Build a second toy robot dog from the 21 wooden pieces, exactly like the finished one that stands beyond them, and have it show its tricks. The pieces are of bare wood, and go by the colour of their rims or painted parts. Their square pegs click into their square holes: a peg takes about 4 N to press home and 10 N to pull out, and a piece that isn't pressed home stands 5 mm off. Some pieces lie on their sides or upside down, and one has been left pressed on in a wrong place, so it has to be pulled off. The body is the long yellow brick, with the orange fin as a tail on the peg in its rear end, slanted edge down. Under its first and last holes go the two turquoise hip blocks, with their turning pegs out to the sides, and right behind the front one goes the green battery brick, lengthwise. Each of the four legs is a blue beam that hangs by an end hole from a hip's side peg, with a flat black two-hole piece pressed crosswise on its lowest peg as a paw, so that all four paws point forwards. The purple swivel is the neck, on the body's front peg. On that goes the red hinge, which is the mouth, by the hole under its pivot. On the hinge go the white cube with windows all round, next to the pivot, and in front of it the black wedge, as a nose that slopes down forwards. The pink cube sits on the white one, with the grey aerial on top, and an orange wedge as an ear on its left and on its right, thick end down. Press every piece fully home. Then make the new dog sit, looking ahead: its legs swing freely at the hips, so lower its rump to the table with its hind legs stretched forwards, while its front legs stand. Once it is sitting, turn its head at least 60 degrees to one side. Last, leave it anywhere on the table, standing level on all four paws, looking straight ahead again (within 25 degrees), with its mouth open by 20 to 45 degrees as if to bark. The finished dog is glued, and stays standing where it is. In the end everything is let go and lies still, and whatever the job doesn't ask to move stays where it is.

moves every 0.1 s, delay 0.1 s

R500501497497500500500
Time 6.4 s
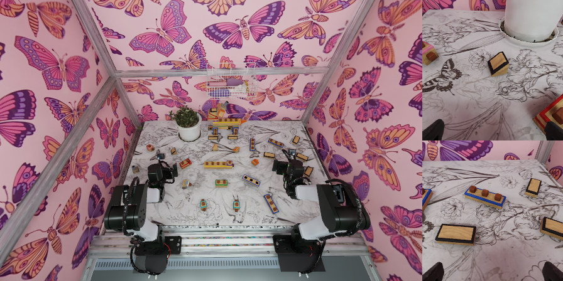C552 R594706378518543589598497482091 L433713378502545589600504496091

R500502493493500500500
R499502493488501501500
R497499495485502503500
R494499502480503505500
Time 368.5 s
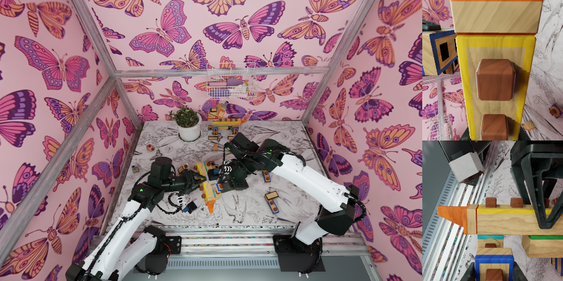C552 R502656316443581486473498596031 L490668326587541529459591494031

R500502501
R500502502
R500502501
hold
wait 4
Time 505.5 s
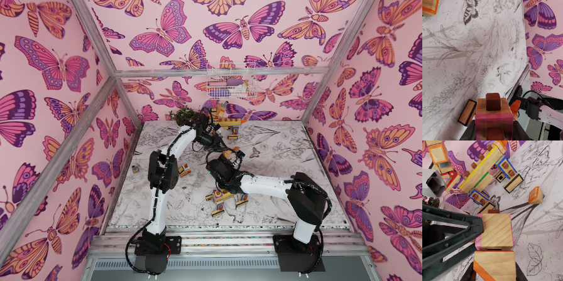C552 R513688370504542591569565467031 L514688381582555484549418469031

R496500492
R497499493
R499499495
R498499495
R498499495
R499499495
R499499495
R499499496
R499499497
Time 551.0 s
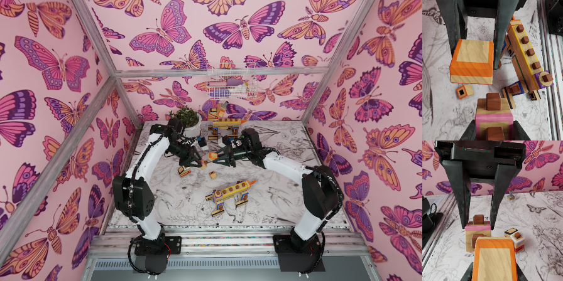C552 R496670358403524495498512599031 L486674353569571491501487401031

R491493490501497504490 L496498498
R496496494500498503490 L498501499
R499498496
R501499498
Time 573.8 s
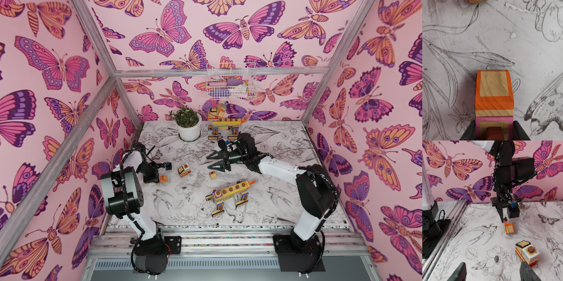C552 R491670354402518489492513599049 L425721355520598505520500402031

R500502500 L501510494496501500490
R500502500 L501510495496501500490
R500502500 L501508495497501500490
L501505496
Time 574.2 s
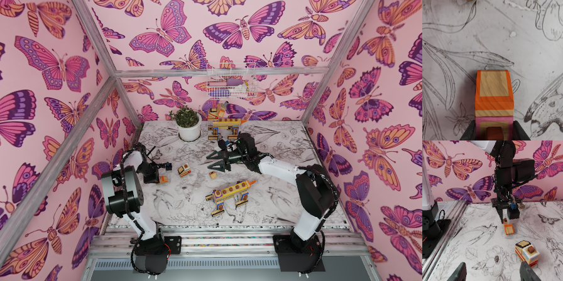C552 R491671354402518489492513599049 L425722355520598503520499402031

L501502498
hold
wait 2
L500500500500500500519
L500500500500500500519
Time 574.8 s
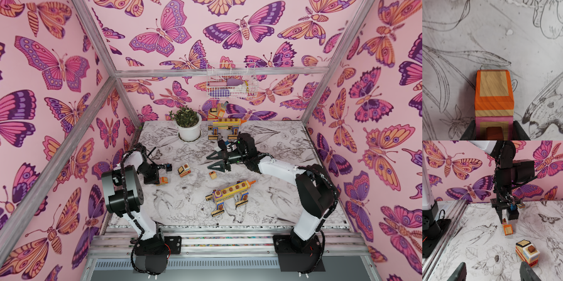C552 R491671354402518489492514599049 L425723354520598501519498402031

L500500500500500500517
hold
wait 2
R510501499499499499500 L501491494497500499500
R519501498 L502482488495500498500
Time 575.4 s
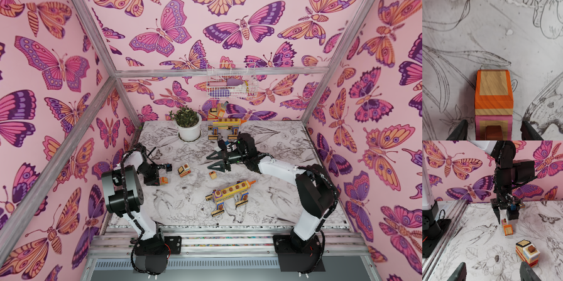C552 R491671354402518489491514599049 L425723354520598501519497402048

R535502500498503496500 L506464488494497496505
R548501502498507494500 L508448493495494496505
R557502496497515489500 L528440503495489492500
R559504490497521486500 L549439508495484489500
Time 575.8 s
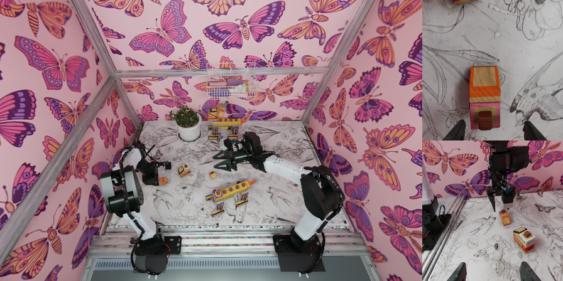C552 R500672356403522493497518598049 L426716353522598497521492402052

R558509485496525482500 L569448511493482485500
R557514485495527480500 L578456512492481482500
R561519487494529478500 L579466515492479481500
R565525486492531476500 L580475519491479480500
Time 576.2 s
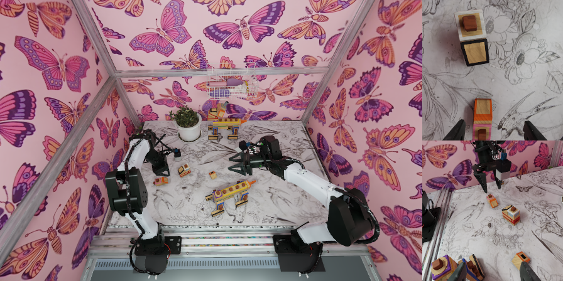C552 R517670351407535513521519596049 L445702359532595497529487405052

R572528484491534474500 L581488522490479480500
R577528481491535472500 L582495526491480479500
R583528479490538471500 L581503528493481480500
R588528477490540471500 L579507529494482480500
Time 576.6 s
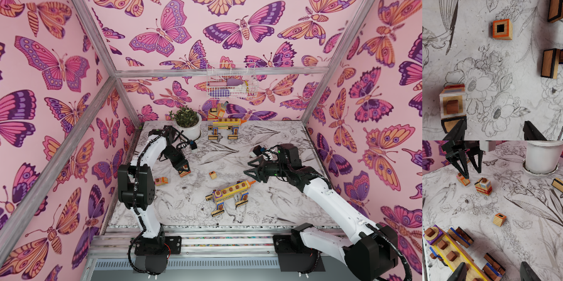C552 R536671347425554539553514583049 L469701364547588493539473412052

R589527476489541471500 L569512526496485482500
R589525475490542472500 L560516521496487484500
R579521478491537475500 L541518514496491488500
R570513482494533479500 L528517510498494492500
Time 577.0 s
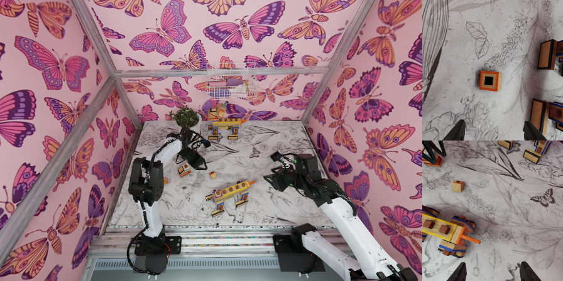C552 R559675341459571557582502557049 L489707368558581493544462419052

R555506488497526484500 L516512506499496494500
R543500492500520488500 L509508503499498496500
R529498495501514492500 L507502503499499496500
R520497497502510494500 L506499502500499496500
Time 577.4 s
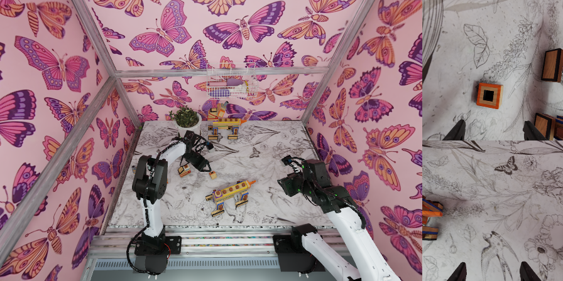C552 R573677337483577561592491537049 L492713369559580493546459421052

R513495498503507496500 L506497502500499496500
R510495499503505497500 L506496502500499496500
R509495500503504498500 L506494502500499496500
R507495500503504499500 L506494502500499496500
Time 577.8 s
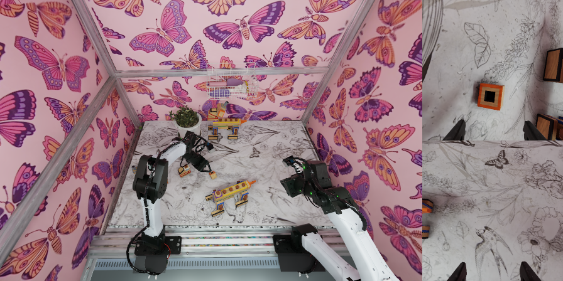C552 R576677337487578561594489533049 L492714369559580493546459421052

R506495500503503499500 L505495502500499497500
R505495500503503499500 L504496502
R504497501 L503497501
R503499501 L502498501
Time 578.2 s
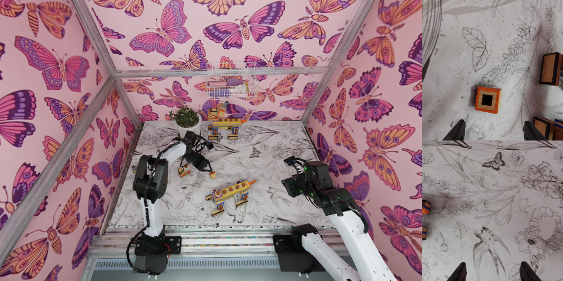C552 R577676336489577563594487531049 L493713369562578493546457422052

L501498501
L500498501
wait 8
L504504503502499499500
L507509505504498499500
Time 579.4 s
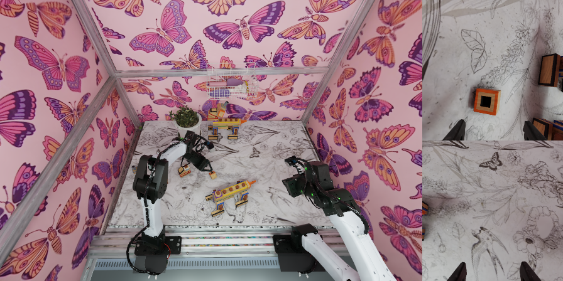C552 R577676337490577564594487530049 L494713369562578493545457422052

L510518504503499499500
L511527499
L508528497
L506531495497499501500
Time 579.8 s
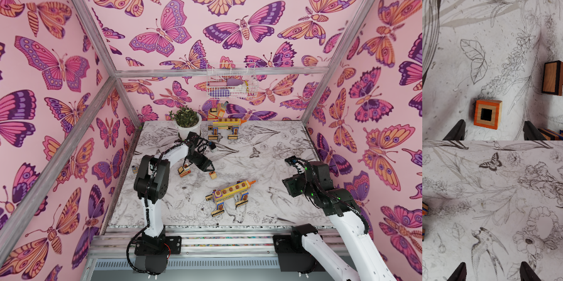C552 R577676337490576564594487530049 L497715370564577496545459420052

L502528495496499502500
L500523495497499502500
L499518495497500502500
L498515495497500502500
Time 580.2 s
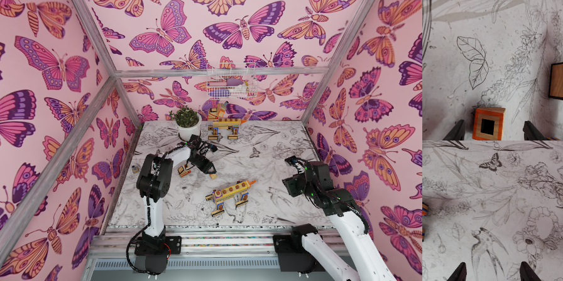C552 R577676337490576564594487530049 L499719370564577496545458421052

L497514495497500502500
L497513496498500502500
L497512496498500502500
L497512496498499502500
L497512496498499502500
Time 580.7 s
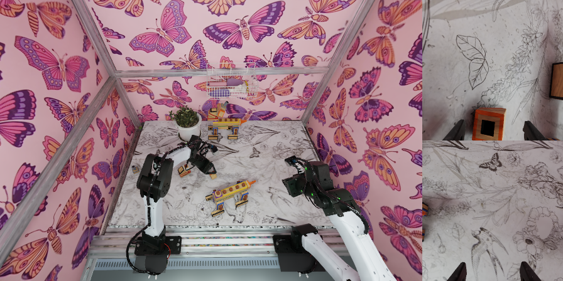C552 R577676337490576564594487530049 L499720370564577495545458421052

L498509496
L498505499
hold
hold
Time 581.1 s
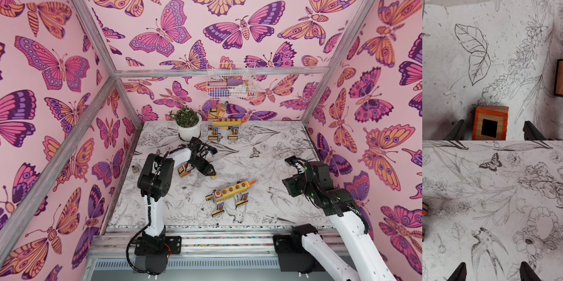C552 R577676337490576564594487530049 L498723368563578494546457422052

hold
hold
hold
L500500499500500500460
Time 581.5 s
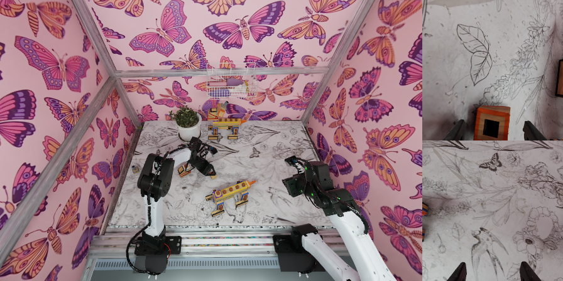C552 R577676337490576564594487530049 L498723368562578494546458422052

L500499500500500500460
L500499500500500500466
L497502502501500502485
L496503504501500503492
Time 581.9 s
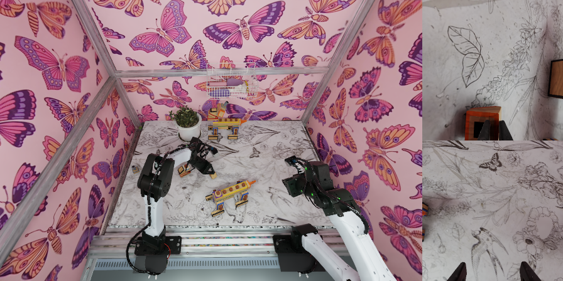C552 R577676337490576564594487530049 L500722367565576493544455422008

L496502504501500503493
L497503503501500503493
R488494508503495504500 L497494501499499503493
R477488516507491509500 L497485498497498502493
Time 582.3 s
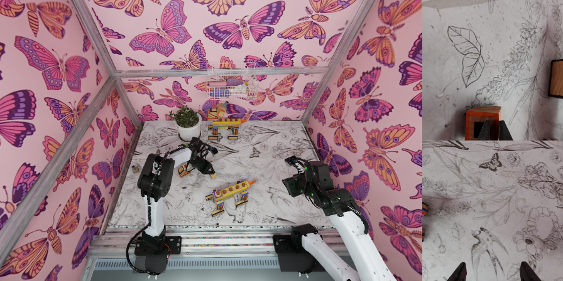C552 R577676337490576564594487530049 L500722367564576493544455422008

R461479528511485515500 L501467506496491497493
R449473536513480520500 L506450513495485491493
R436468543516475524500 L512426526494477481493
R428461546519471527500 L516405536495470474493
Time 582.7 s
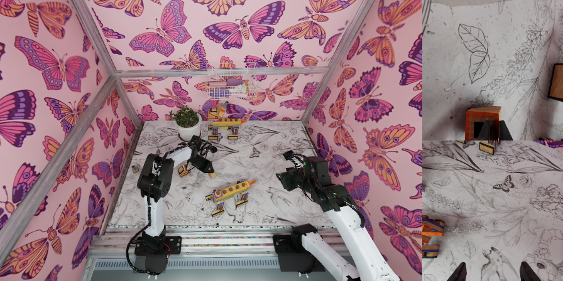C552 R569671344474568568592496540049 L499719369562579495553454428008

R424457546520470529500 L517393536492468467493
R425457545520469529500 L517390532488469463493
R428459541519470529500 L514393526483473461493
R431459538519471528500 L511395521480477460493
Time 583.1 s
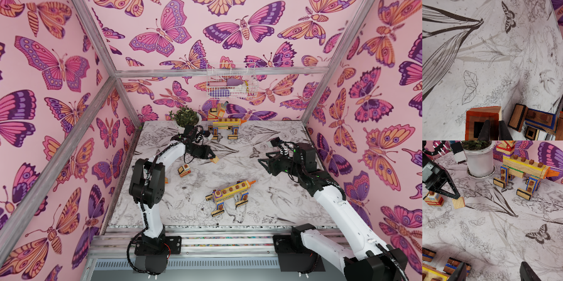C552 R550665359442549565578511562049 L500696381575564514562437453008

R435457533519473527500 L507401515478482461493
R439457530518474525500 L504404509478486462493
R444457529517476523500 L502415504480491466493
R448456528517478522500 L501425501483495470493
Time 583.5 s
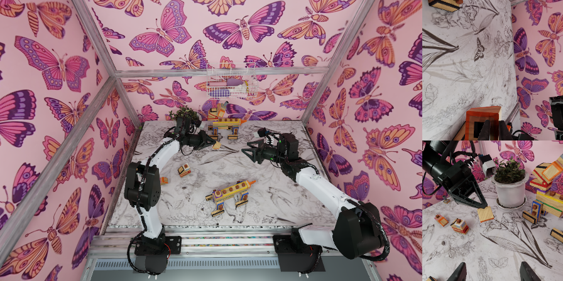C552 R532662371419527552557520579049 L500678389587545523548414486008

R455462524515481519500 L500438498488498476493
R461471520511484516500 L500447496492501481493
R467479515508489511500 L500454493498503486493
R470485512505493507500 L501458492502504489493
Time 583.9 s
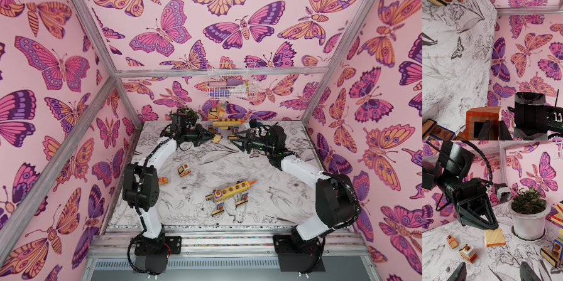C552 R521658380409510541542520588049 L499671391591534525534406505008

R475488506503495504500 L501462492505505491493
R480491504502497502500 L501463491507505492493
R487494503 L501464491508506492493
R492497503 L501464491508506493493
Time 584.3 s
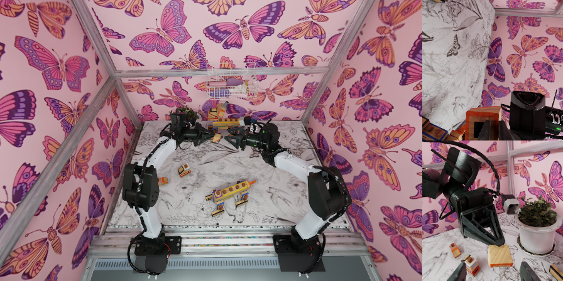C552 R514655382407504536536519591049 L499669392592532524530405510008

R494498503 L501468491507505494493
R494499504 L502476493506504495493
R494499504 L502488495503503497493
R494499504 L501500498
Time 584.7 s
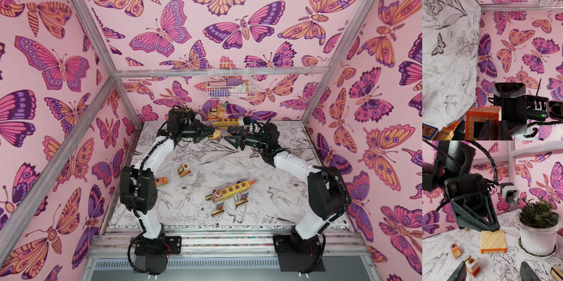C552 R513655382406504535535519592049 L499659390594525523525403502008

R495499503 L500506500
R497498502 L500507501
R499498501 L500507502
L500507502
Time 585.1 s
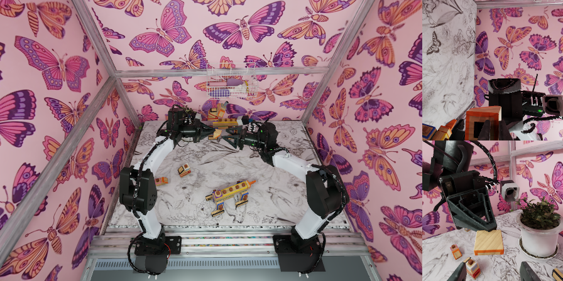C552 R512655383406504535535519592049 L499658389595523522524403500008

L500507502
L500507502
L500507502
L500507502
L500507502
R499498500502499502500 L500507502
R498496500504499504500 L500505501
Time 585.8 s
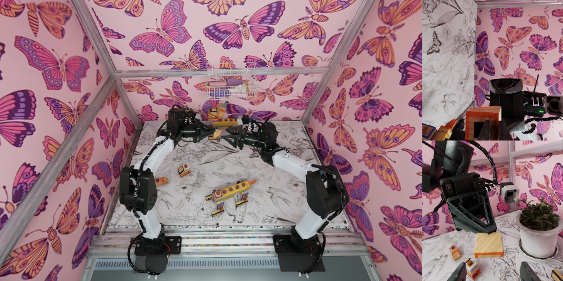C552 R512654383406503535535519592049 L499659389595524522524403501008

R496497499505499505500 L500503501
R495500497505499505500
R493505497503500505500
R492511498501500504500
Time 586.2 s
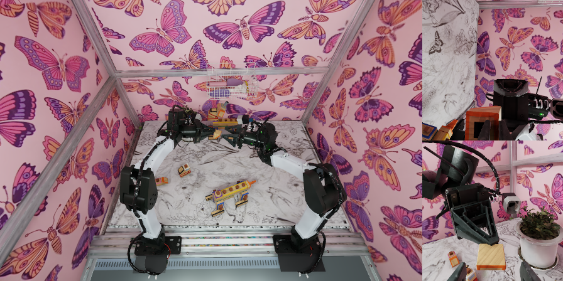C552 R510652383406497534533515593049 L499660390594524522524403502008

R487515502
R483515505
R482511505
R484503505499501500500
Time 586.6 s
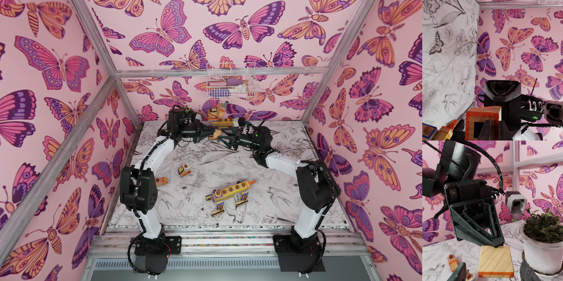C552 R506656384406495533532516593049 L499660390594524522525403502008

R490496504
R494496504
R498501503
R499505502
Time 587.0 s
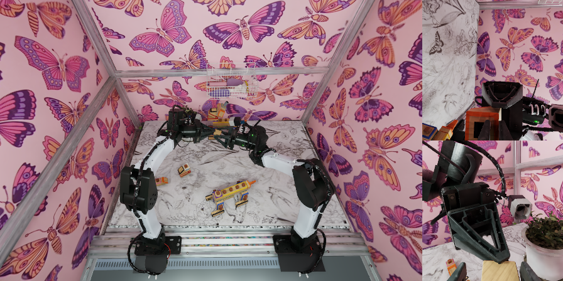C552 R502655384406493533532515594049 L499660390594524522525403502008

R500506502
R500506502
R500506501
R500506501
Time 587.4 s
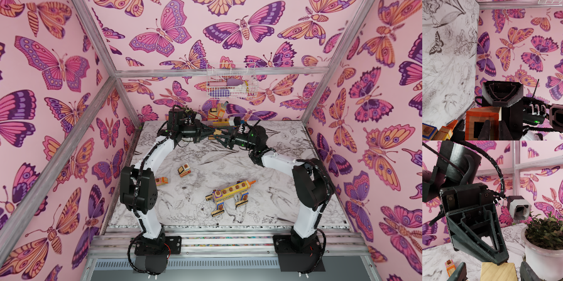C552 R502655385406493534532515593049 L499660390594524522525403502008

R500504501
R500503500
R500502500
hold
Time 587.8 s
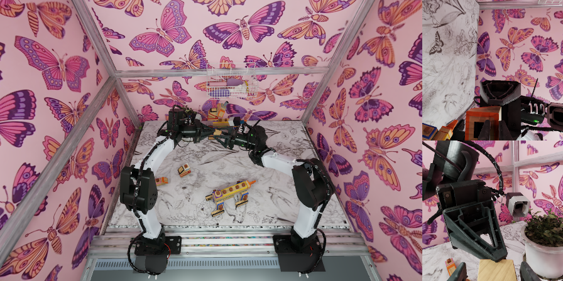C552 R502656385406494534533517593049 L499660390594524522525403502008

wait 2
R500502500
R501504501
R501504500
R501502500
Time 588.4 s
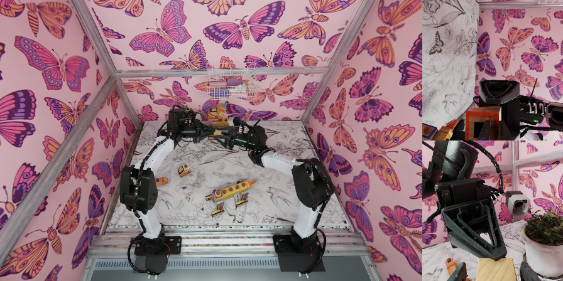C552 R502657385406495534533517593049 L499660390594524522525403502008

hold
hold
hold
hold
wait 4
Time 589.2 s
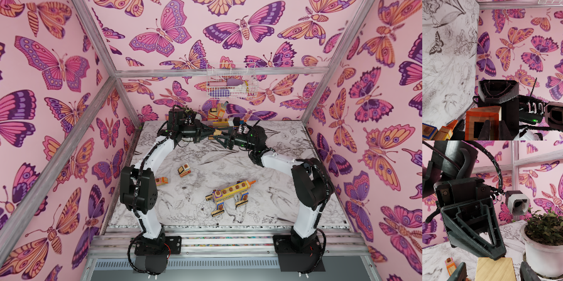C552 R502657385406495534533517593049 L499660390594524522525403502008

R501502500
R501502500
R501502500
R500502499
hold
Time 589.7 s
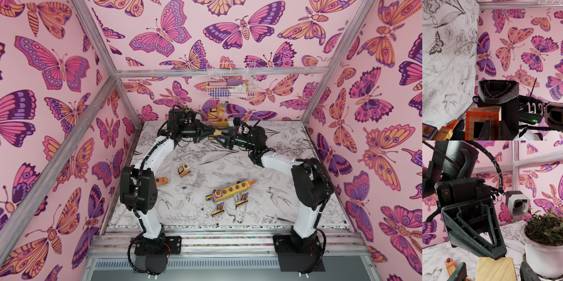C552 R502657385406494534533517593049 L499660390594524522525403502008

hold
hold
hold
R500499500500499500460
R500499500500499500460
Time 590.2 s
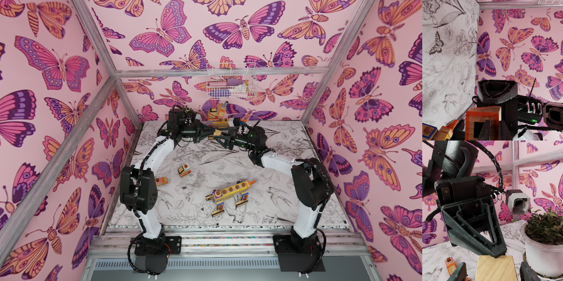C552 R502657385406495534533517593049 L499660390594524522525403502008

R500499500500499500469
R499499499500499500470
R499499499500499500470
hold
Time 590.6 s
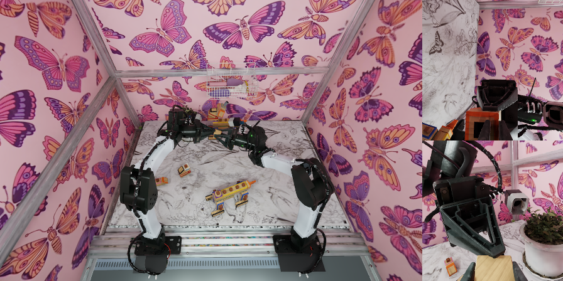C552 R502657385406495535533517593031 L499660390594524522525403502008

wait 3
L500500500500500500514
L499500500500500500508
L499500500500500500505
hold
R501499502
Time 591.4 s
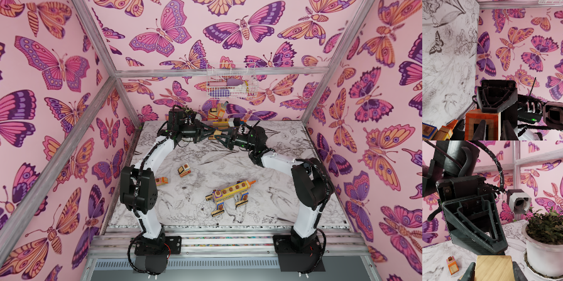C552 R502657385406495533532517593031 L499660390594524522525403502015

R501499502
R501499502
R500499502 L497501499
R500499502 L494501499500501500500
L487501498499502500500
L480500497499503500500
L472497496499503500500
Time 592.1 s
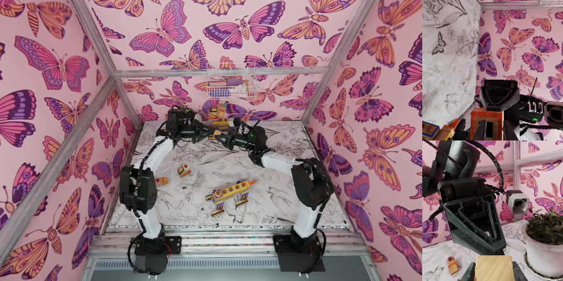C552 R502657385406495533532517593031 L497661390594525522525403503015

L467491494500503499500
L468488493500502499500
L471488491499501500500
L469495487494495504538
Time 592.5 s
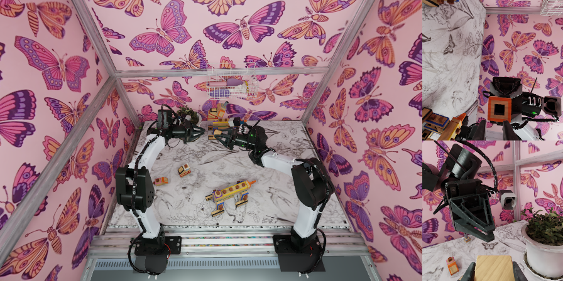C552 R502657385406494533532517593031 L487662390594527523526404505015

L465500484489488509538
L458509478483479515520
L454515473478471520500
L453522468475467522500
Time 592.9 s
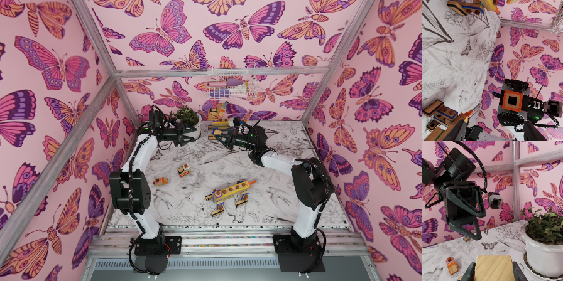C552 R502657385406495534532517593031 L474665388587539531533408521052

L452529468472465522500
L450534469471464522500
L448537469471463522500
L448537468471462523500
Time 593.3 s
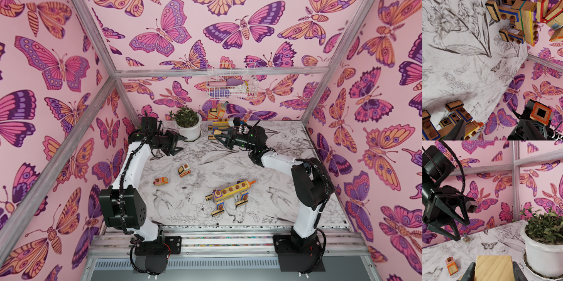C552 R502657385406495534532517593031 L460673378564564542540425553052

L447535467472461523500
L447535466473461523500
L448535465473462523500
L450536464473462523500
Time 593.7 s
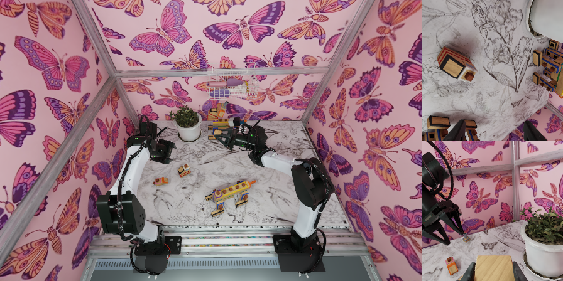C552 R502657385406495534532517593031 L446685370533586539530452582052

L450536464474462523500
L452541464473462523500
L453545464472463523500
L459541468475468520500
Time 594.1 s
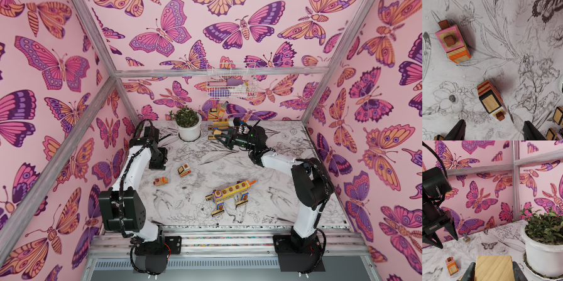C552 R502657385406495534532517593031 L434694363507596525510474596052

L464535472478472518500
L474528477484480514500
L480524482488486510500
L487518483492491507500
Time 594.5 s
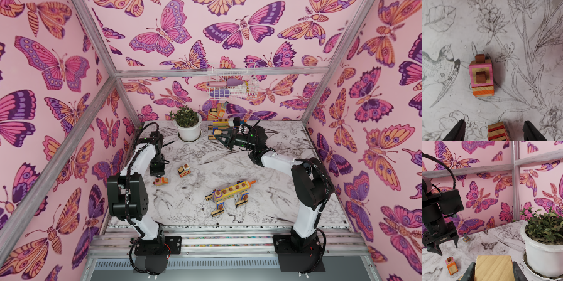C552 R502657385406495534532517593031 L424708356487599502487496599052

L491512487494494505500
L493506489496496504500
L494502491496497503500
L494501490496497503500
